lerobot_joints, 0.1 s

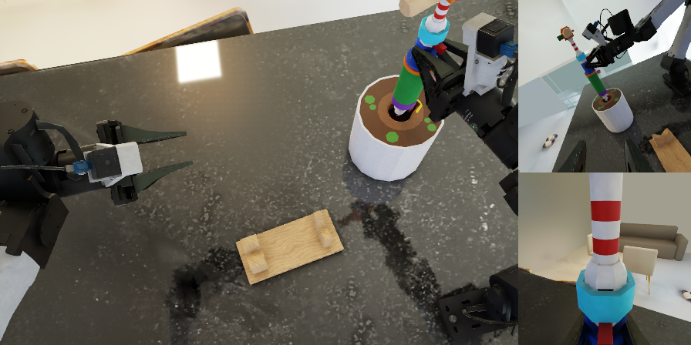R joints 9 52 35 17 -8 0, 341 -270 328, 96 29 1, 29 -96 0, 30. L joints -19 78 64 -4 71 43, 272 87 349, -1 -99 -10, -90 5 -44, 35. Camera 5 8 844, 39 -2 -92, -24 -97 -8
{"right_j1.pos": 8.6, "right_j2.pos": 51.7, "right_j3.pos": 35.1, "right_j4.pos": 17.0, "right_j5.pos": -8.2, "right_j6.pos": 0.0, "right_grip.pos": 32, "left_j1.pos": -19.0, "left_j2.pos": 78.4, "left_j3.pos": 64.4, "left_j4.pos": -3.9, "left_j5.pos": 70.7, "left_j6.pos": 43.0, "left_grip.pos": 38}

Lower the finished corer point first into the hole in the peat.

{"right_j1.pos": 8.4, "right_j2.pos": 51.9, "right_j3.pos": 32.8, "right_j4.pos": 18.7, "right_j5.pos": -8.5, "right_j6.pos": -0.1, "right_grip.pos": 0, "left_j1.pos": -19.0, "left_j2.pos": 78.4, "left_j3.pos": 64.5, "left_j4.pos": -3.9, "left_j5.pos": 70.7, "left_j6.pos": 43.0, "left_grip.pos": 39}
